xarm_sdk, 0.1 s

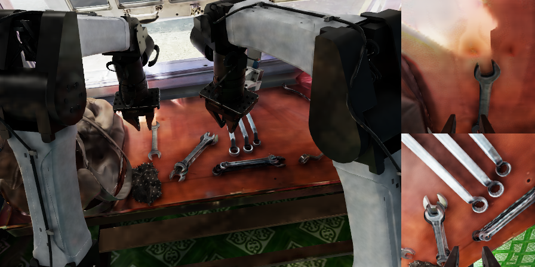R 342 0 96, -1 0 -100, -56 -83 0, 24. L 380 207 44, -5 1 -100, 18 -98 -1, 25. Camera -80 0 553, 65 9 -75, 9 -100 -5
right.set_servo_cartesian([342.2, -0.2, 96.5, 179.8, 0.7, -33.8])
right.set_gripper_position(217)
left.set_servo_cartesian([380.3, 207.1, 43.9, -179.2, 2.6, 10.2])
left.set_gripper_position(226)

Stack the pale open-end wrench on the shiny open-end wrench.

right.set_servo_cartesian([350.3, -45.7, 111.8, 179.8, 0.0, -32.0])
right.set_gripper_position(222)
left.set_servo_cartesian([369.7, 186.9, 51.2, -179.9, 0.1, 10.7])
left.set_gripper_position(236)
